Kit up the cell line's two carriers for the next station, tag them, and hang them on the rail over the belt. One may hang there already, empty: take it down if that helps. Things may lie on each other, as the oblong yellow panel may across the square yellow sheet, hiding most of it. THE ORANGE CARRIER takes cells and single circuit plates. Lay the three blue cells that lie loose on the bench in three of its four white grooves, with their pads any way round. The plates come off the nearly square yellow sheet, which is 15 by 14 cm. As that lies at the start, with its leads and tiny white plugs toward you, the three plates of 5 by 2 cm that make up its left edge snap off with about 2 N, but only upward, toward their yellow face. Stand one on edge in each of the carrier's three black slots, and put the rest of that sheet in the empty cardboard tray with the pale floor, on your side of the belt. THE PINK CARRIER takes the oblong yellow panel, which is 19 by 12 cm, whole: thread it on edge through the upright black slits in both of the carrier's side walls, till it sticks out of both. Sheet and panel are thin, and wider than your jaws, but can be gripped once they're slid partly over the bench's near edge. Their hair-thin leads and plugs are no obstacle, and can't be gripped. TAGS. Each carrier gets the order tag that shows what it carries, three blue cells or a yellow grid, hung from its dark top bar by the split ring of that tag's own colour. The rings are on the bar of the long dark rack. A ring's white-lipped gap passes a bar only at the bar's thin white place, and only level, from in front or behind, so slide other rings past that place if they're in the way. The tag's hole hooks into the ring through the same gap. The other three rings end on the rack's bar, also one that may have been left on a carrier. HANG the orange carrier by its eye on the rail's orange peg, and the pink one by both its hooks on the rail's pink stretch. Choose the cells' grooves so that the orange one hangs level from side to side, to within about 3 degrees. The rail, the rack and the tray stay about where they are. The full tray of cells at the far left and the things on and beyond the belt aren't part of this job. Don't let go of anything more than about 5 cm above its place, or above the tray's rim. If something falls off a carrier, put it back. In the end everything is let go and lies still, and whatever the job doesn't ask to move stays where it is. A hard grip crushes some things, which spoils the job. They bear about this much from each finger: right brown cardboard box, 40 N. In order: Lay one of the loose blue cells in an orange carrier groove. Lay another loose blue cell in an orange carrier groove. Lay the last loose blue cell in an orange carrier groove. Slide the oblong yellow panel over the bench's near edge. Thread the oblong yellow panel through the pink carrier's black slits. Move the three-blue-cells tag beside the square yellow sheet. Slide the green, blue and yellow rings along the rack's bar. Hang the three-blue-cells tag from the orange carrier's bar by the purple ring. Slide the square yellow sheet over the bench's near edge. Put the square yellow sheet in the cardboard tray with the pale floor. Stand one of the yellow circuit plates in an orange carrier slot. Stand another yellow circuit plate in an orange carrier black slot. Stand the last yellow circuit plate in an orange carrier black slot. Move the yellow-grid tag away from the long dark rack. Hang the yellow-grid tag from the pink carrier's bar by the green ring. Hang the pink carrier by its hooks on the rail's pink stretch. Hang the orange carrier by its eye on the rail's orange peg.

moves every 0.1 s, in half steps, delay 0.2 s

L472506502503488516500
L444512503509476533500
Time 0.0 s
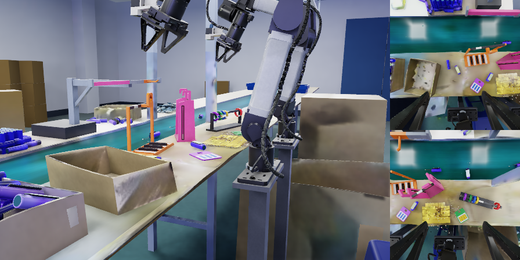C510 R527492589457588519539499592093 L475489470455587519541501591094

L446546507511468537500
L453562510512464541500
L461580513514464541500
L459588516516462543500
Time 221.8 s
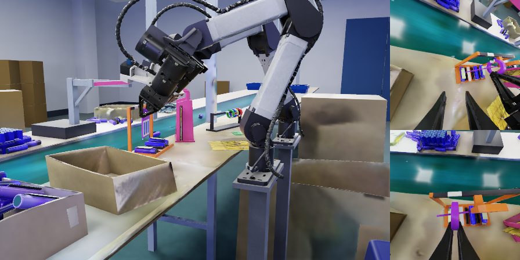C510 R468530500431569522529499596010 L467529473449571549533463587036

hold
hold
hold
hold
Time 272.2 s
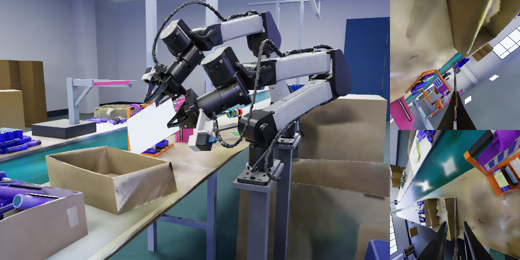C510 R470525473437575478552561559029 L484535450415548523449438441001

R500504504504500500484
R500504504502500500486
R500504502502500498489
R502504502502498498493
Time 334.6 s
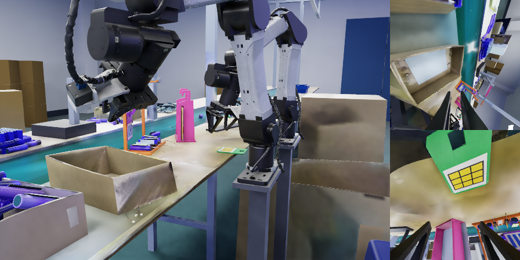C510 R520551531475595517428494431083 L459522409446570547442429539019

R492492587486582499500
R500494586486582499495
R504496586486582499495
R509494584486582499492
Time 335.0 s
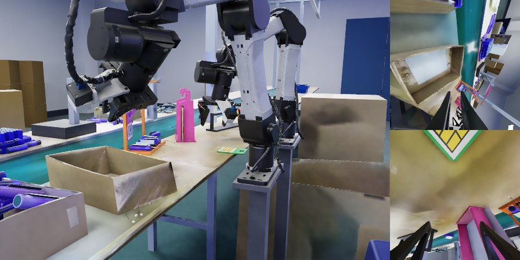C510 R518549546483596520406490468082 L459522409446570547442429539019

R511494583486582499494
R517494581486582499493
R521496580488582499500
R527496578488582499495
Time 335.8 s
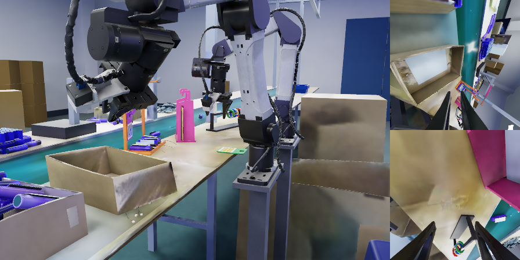C510 R523545576496598518415487551066 L459522409446570547442429539019

R546498564488582501500
R550498562488584501495
R551498560488584501500
R553494556488584501494
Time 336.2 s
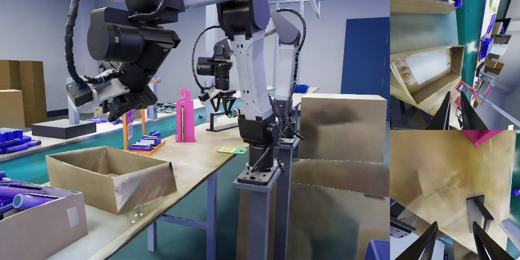C510 R531544588501599515445489582059 L459522409446570547442429539019

R555496553488584501500
R557496549486584501500
R558496547486586501500
R545494552486588501500
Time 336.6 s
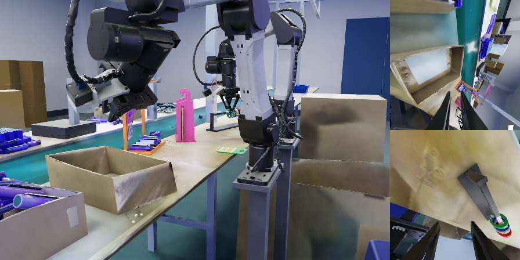C510 R540541599505599510485491598053 L459522409446570547442429539019

R533492555486588501500
R510492571488584503500
R499494582490582503500
R490500593494572505495
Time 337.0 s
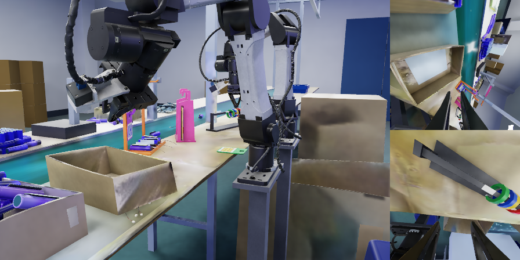C510 R547539610506600504529495596053 L459522409446570547442429539019

R486506596497562506495
R493520563494544503490
R501530532492530501490
R503530506490518499490
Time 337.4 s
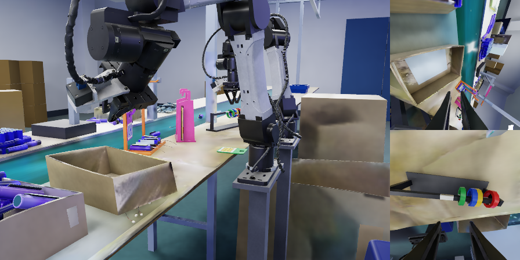C510 R545538626504600503557496582045 L459522409446570547442429539019

R500522502492510499490
R500518500494508499490
R500516500494506499490
R500516502494506501490
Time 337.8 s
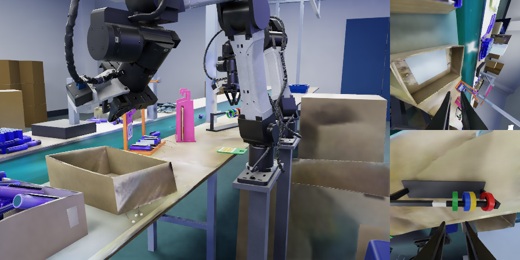C510 R545539627504600501561497579030 L459522409446570547442429539019

R500516502494504501493
R500512502
R500508502
hold
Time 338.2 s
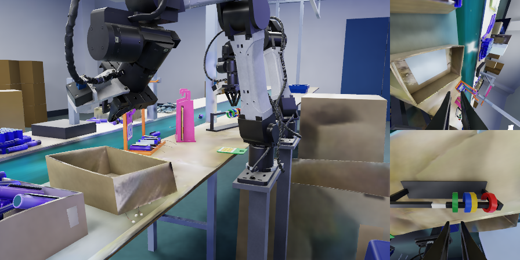C510 R545541627504600498563499578020 L459522409446570547442429539019

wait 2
R498508504502500498500
R497518508504502498500
R499526508
R498532504
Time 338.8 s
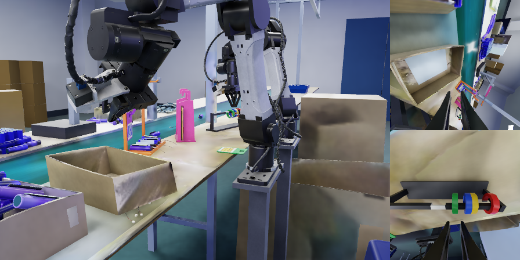C510 R545542627504600498564499577020 L459522409446570547442429539019

R504536500
R504538498
R506538495500498496500
R507536491497498494500
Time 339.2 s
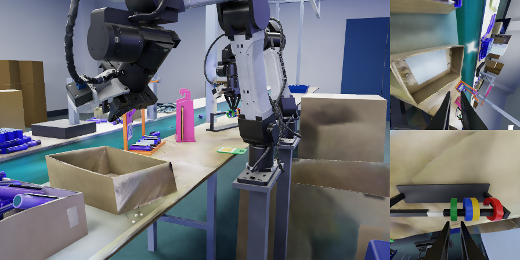C510 R545546627504600498564499577020 L459522409446570547442429539019

R507526493
R506518495
R506512495
R506510495
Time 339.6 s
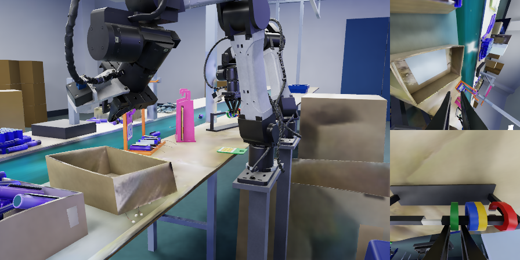C510 R545549627504600497564499577020 L459522409446570547442429539019

R506510495
R504506496
R502504498
R502502500
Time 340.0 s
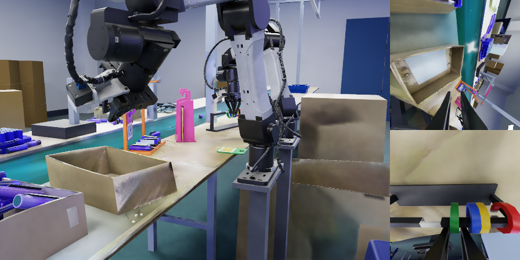C510 R546550626505600497564499577020 L459522409446570547442429539019

R502500500500500500492
R500500500500500500492
R500500500500500500489
R500500500500500500491
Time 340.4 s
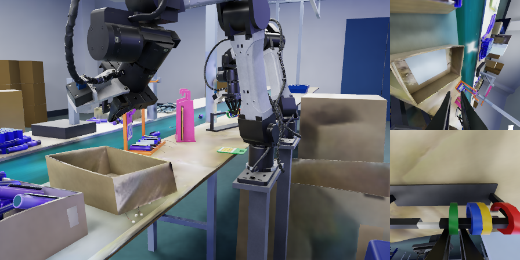C510 R546550626506600497564499577012 L459522409446570547442429539019

R500500500500500500492
R500500498500500500495
R500500498500500500495
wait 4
R489488513506498505491
R478480526511498511491
R476480526520498520491
R474478528527498528491
R476480524533498537491
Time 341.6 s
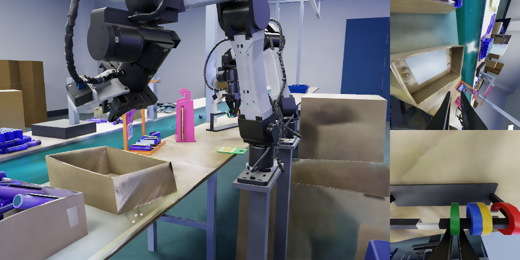C510 R546550626506600497564498577009 L459522409446570547442429539019

R474478524536496541491
R476478526536496543491
R474476528538496543491
R472476529538496543491
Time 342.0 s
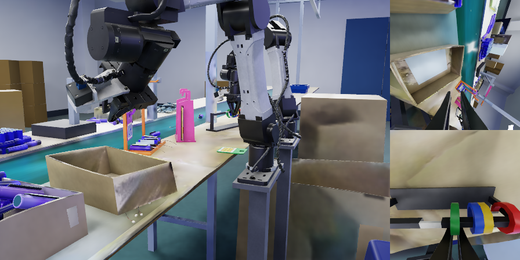C510 R546551625492599509564498577009 L459522409446570547442429539019

R472472529540496543491
R471470531540494545491
R473468532540494545491
R473466532540494545491
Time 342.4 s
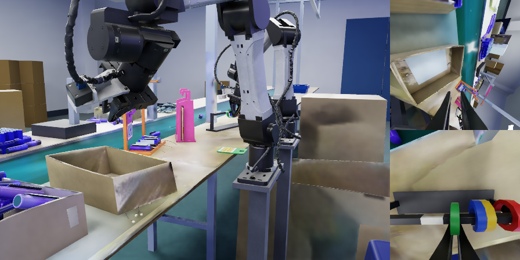C510 R546552625474593524565498576009 L459522409446570547442429539019

R473464532542494543491
R473460531542494543491
R473458531544494542491
R473454532544494542491
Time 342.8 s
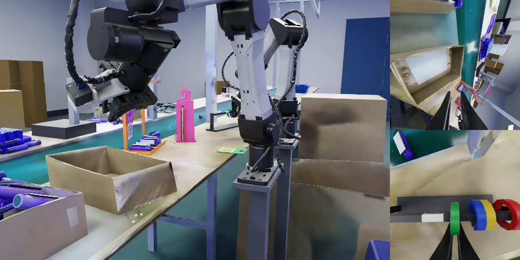C510 R545553625461585535565499576009 L459522409446570547442429539019

R473452532546494544491
R475448532546494542491
R475444532548494544491
R480454524542496539491
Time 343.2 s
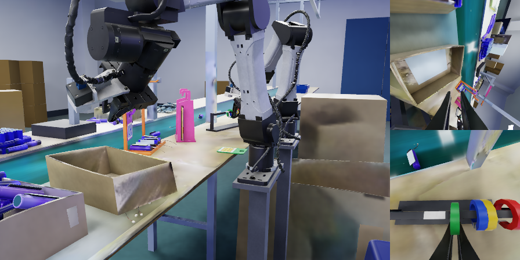C510 R544554625448572546565499576009 L459522409446570547442429539019

R485462517535496537491
R491476511525498528491
R494490505516498521491
R494492505511498515491
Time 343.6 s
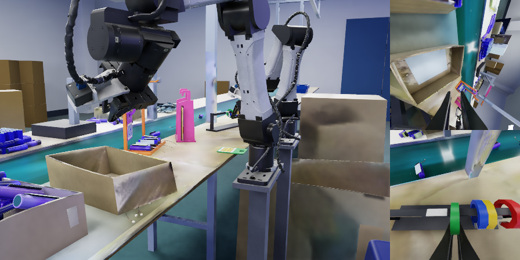C510 R544554625439558554565499576009 L459522409446570547442429539019

R494490505507498509491
R495486506507500507491
R495482508507500507491
R495488508507500507491
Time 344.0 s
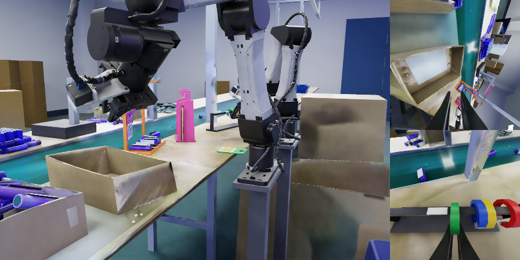C510 R544554625437554556565498576009 L459522409446570547442429539019

R493492511506498505491
R493500509505498506491
R494506505502498504491
R496504502
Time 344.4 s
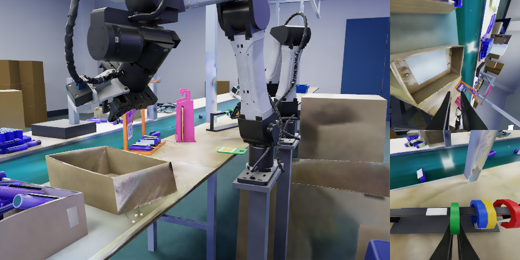C510 R544554626436553556565498576009 L459522409446570547442429539019

hold
R498502498498500502517
R498500498498500502517
R498500498498500502514
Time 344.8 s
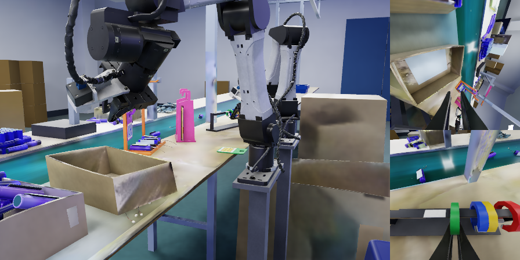C510 R543555626436552556565498576011 L459522409446570547442429539019

R496494502
R496492504
R496492504
R496492504
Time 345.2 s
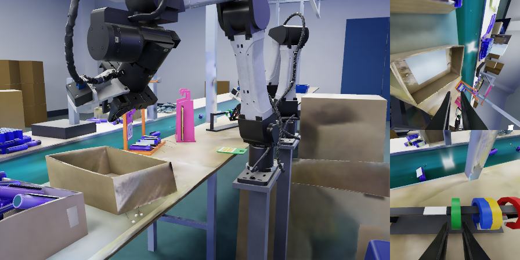C510 R543556626436553555566500576025 L459522409446570547442429539019

R496492504
R498492504
R498492504
R498494504
R498494502
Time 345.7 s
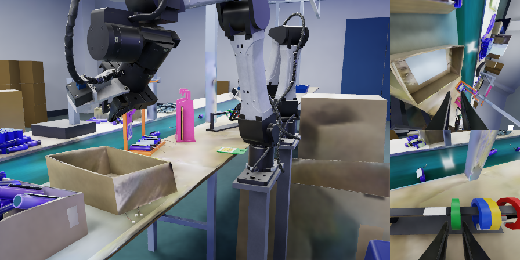C510 R543555626436553556566500576025 L459522409446570547442429539019

R498496502
R498496502
R500496502
R500496502
R500496502
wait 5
R507498487498496498500
R514498475494494499500
R525504462488496495500
R532518453481498492500
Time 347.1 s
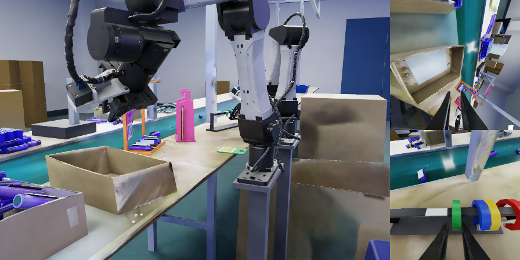C510 R544554625435552556565500576025 L459522409446570547442429539019

R543536440470502483500
R552550429460506475500
R548542430453506464500
R545528436450506454500
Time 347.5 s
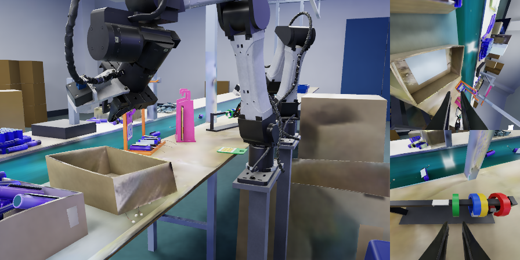C510 R548552620437557553565502576025 L459522409446570547442429539019

R543508442445508443500
R547502436440508435500
R540496428431508426500
R534494425425508420500
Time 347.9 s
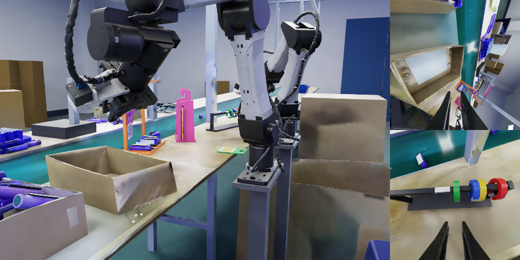C510 R551548617452576543567501574025 L459522409446570547442429539019

R508488435423504418500
R495482444427504418500
R479482464439502425500
R472482478450500434500
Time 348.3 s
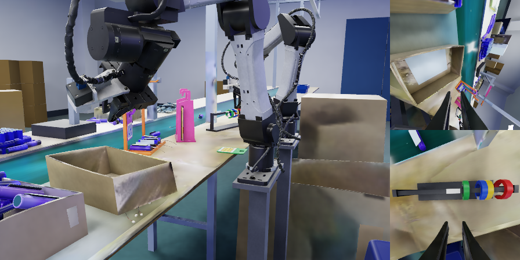C510 R545540615479596517565501576025 L459522409446570547442429539019

R481490488461500447500
R487498493472502460500
R512506481479502468500
R526508474484502475500
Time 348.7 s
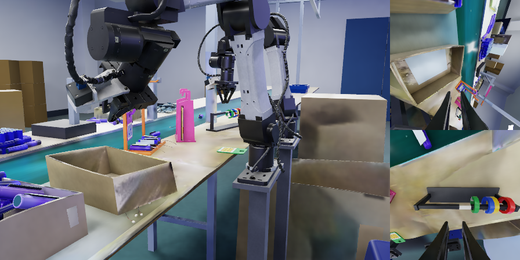C510 R532536620499600501563500577025 L459522409446570547442429539019

R530510473486502479500
R526510478488502483500
R523512482491500485500
R521512484491500485500
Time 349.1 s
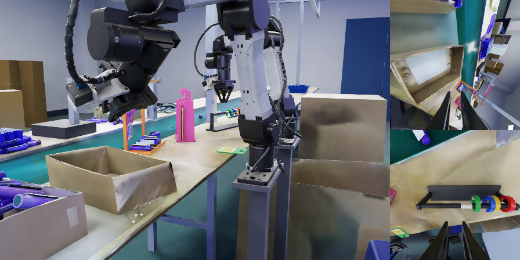C510 R533536618502600498564500577025 L459522409446570547442429539019

R517512486493500487500
R511508491493500491500
R506504495
hold
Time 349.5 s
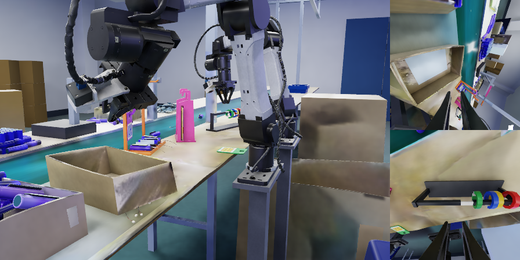C510 R535537617508600495564499577025 L459522409446570547442429539019

hold
hold
hold
R516502517498496498500
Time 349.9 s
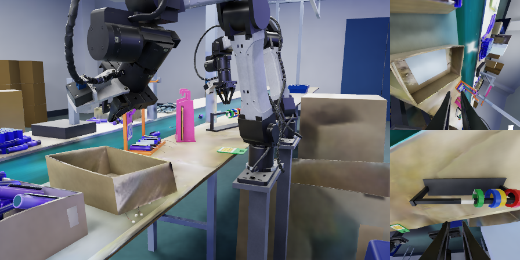C510 R536537616509599494564499577025 L459522409446570547442429539019

R533504533495490494500
R539510553497492494500
R544512566500498496500
R536518545498498496500
R528524522496498496500
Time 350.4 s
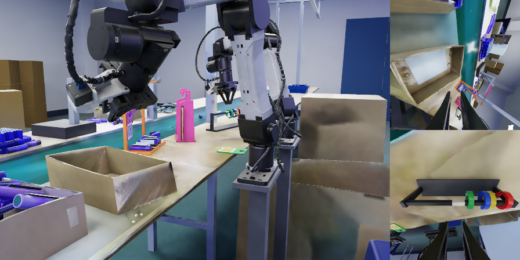C510 R541539624511599493564498577025 L459522409446570547442429539019

R516518503496496496500
R510514499
R508512497
R508512497
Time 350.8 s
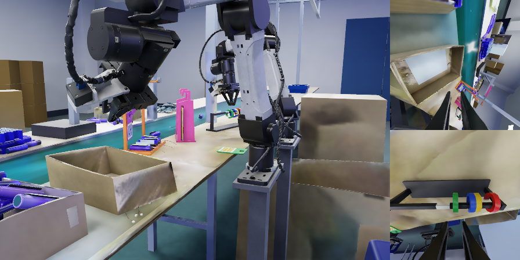C510 R543540626512599493564498577025 L459522409446570547442429539019

R506512497
R506512497
R504510498
R502506500
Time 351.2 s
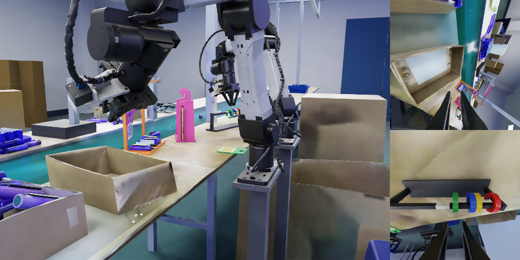C510 R543540626513599492563498578025 L459522409446570547442429539019

R502504502
hold
hold
hold
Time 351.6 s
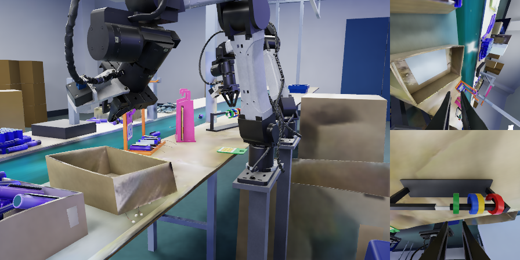C510 R543541626513599492562499578025 L459522409446570547442429539019

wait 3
R498508504502500502500
R497514508504500502500
R499520508
R499522508
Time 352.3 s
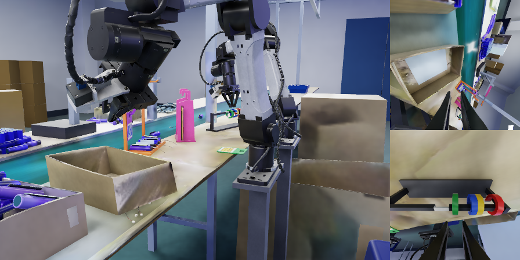C510 R544543626513599492563498578025 L459522409446570547442429539019

R500524504
R500526504
R502524500
R504520498500500500500
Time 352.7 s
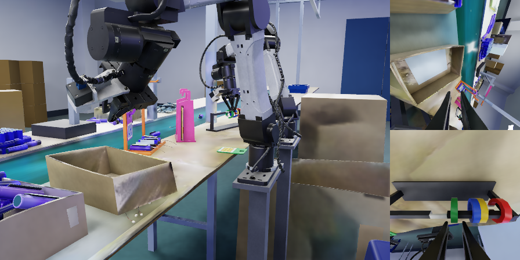C510 R544547626513599492563498578025 L459522409446570547442429539019

R502510500
R498500504
R498498504
hold
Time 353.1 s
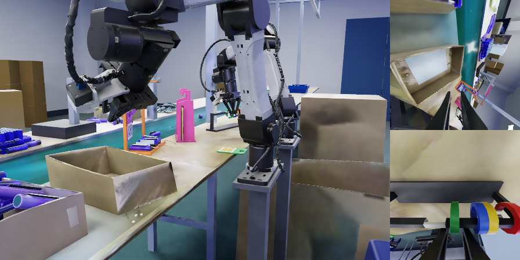C510 R545550625513599491563498578025 L459522409446570547442429539019

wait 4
R498498502502500502492
R498498502502500502492
R498498500502500502486
R498498500500500502488
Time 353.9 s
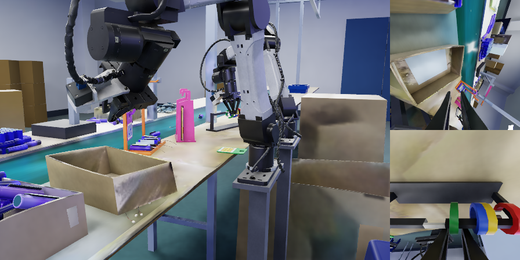C510 R545550625513599492563498578015 L459522409446570547442429539019

R498498498500500502491
R498498498500500502492
R498498498500500502495
R498498498500500502495
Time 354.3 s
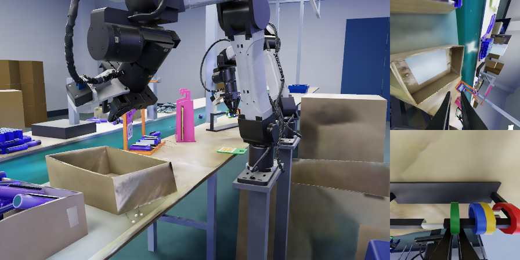C510 R545550626514599492563498578010 L459522409446570547442429539019

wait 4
R485492513509500509491
R474486526516498519491
R472486529525498528491
R472488529529498536491
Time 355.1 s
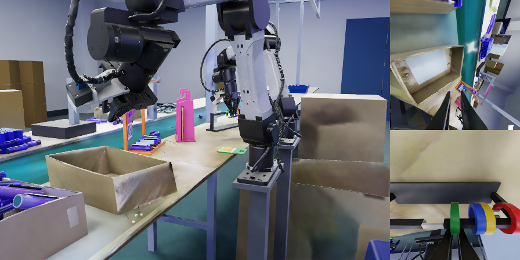C510 R545550626512599493563498578010 L459522409446570547442429539019

R472486529536498541491
R471486531538496543491
R473486531538496541491
R475484532538496541491
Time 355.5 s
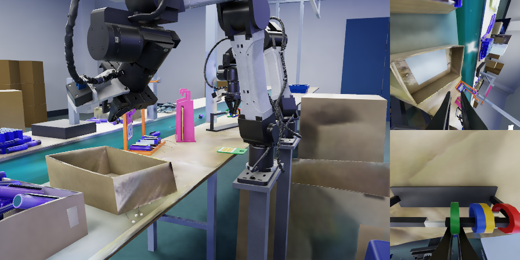C510 R544550626496600505563499578010 L459522409446570547442429539019

R477484532538498541491
R477482532540498541491
R477478532540498541491
R475476534542496543491
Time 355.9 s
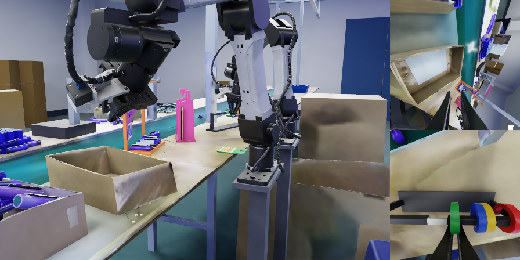C510 R544550625479596518563499578009 L459522409446570547442429539019

R475472536542496543491
R475470536542496543491
R475466536544496542491
R475462536544496544491
